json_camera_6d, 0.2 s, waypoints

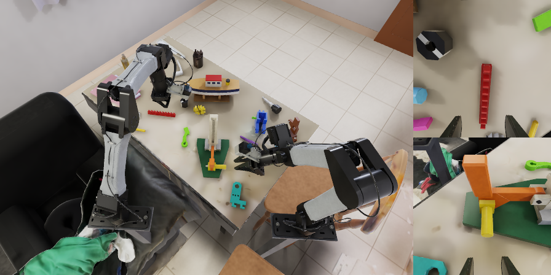R 113 98 883, -84 26 47, 4 -85 53, 28. L -166 -148 992, 7 51 86, -10 86 -50, 42. Camera 857, -1 -53 -85
{"right": {"position": [0.113, 0.098, 0.883], "rotation": [-0.539, -0.462, -0.704, 0.036, -0.848, 0.529], "gripper": 0.028}, "left": {"position": [-0.166, -0.148, 0.992], "rotation": [0.993, 0.052, -0.110, -0.101, 0.860, -0.500], "gripper": 0.042}}

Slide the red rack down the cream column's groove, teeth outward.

{"right": {"position": [0.113, 0.098, 0.883], "rotation": [-0.536, -0.454, -0.712, 0.032, -0.854, 0.520], "gripper": 0.029}, "left": {"position": [-0.172, -0.142, 1.003], "rotation": [0.990, 0.109, -0.085, -0.137, 0.852, -0.505], "gripper": 0.043}}
